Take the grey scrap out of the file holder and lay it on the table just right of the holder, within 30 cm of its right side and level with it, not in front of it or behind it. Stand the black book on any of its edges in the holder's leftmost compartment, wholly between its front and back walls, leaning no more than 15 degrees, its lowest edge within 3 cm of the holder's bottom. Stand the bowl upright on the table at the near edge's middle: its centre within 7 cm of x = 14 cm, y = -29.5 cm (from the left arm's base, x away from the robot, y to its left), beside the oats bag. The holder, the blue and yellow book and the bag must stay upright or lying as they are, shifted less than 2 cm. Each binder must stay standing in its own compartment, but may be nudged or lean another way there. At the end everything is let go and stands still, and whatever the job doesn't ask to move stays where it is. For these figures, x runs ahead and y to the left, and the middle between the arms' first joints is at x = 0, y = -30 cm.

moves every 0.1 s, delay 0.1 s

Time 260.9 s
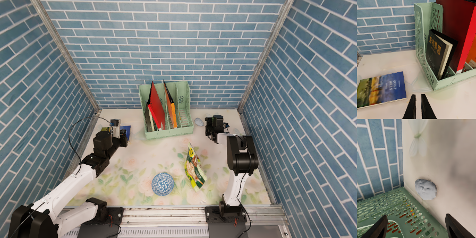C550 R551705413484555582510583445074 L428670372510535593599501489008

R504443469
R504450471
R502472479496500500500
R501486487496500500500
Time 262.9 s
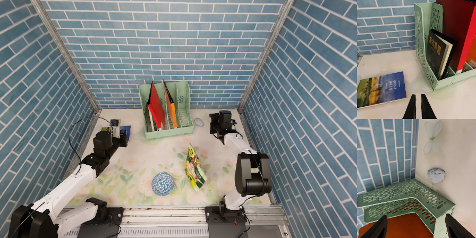C550 R552685402484556582510583445074 L428670372510535593599501489008

hold
hold
hold
hold
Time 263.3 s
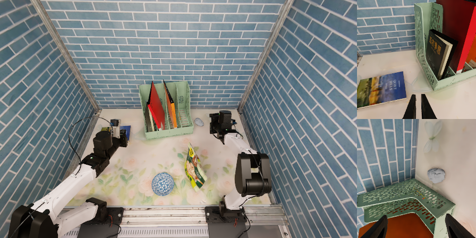C550 R552685402484556582510583445074 L428670372510535593599501489008

hold
hold
hold
hold
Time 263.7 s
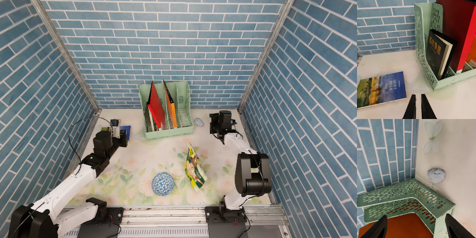C550 R552685402484556582510583445074 L428670372510535593599501489008

done
